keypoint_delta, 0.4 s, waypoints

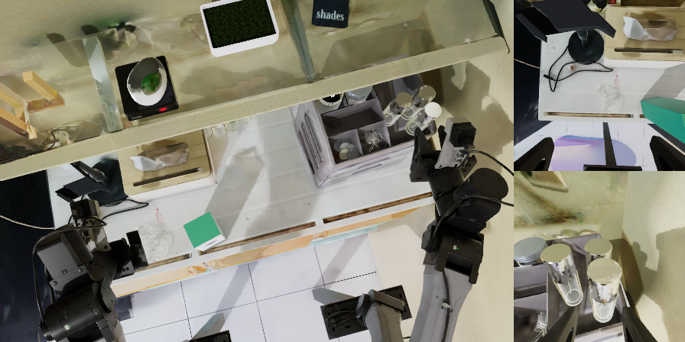R 331 811 256, -6 33 94, 100 2 6, 42. L -272 837 46, -12 89 43, 96 0 27, 92. Camera 1096, 0 98 22, 100 0 0

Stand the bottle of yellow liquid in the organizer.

R382568414465491487462491507 L500500500
